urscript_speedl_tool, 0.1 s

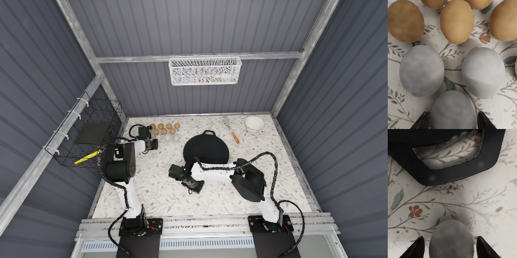R -11 862 317, 10 98 14, 87 -2 -49, 54. L -287 864 600, -1 81 59, 100 0 1, 51. Camera 890, -1 77 64, 100 2 0

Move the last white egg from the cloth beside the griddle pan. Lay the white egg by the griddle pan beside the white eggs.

speedl(in_tool([0.008, 0.006, -0.132, 0.01, 0.02, -0.04]), a=5) # right
rq_move(105) # right
speedl(in_tool([-0.002, 0.001, -0.098, 0.00, 0.00, 0.00]), a=5) # left
rq_move(119) # left
